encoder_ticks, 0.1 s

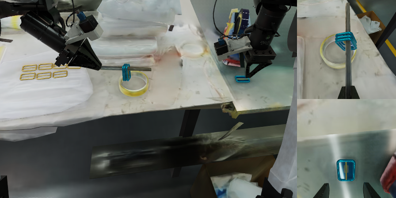R joints -11 133 111 -70 0 -102, 436 -316 41, -2 0 -100, 100 2 -2, 45. L joints 2 131 102 -77 51 110, 391 116 81, -15 -79 -60, -98 18 1, 7. Camera -74 -12 484, 66 -2 -75, 0 -100 3
1925,3557,3313,1257,2051,884,45,2074,3543,3206,1172,2627,3301,7

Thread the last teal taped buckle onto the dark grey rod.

1923,3570,3295,1284,2053,880,46,2074,3543,3206,1172,2627,3301,0
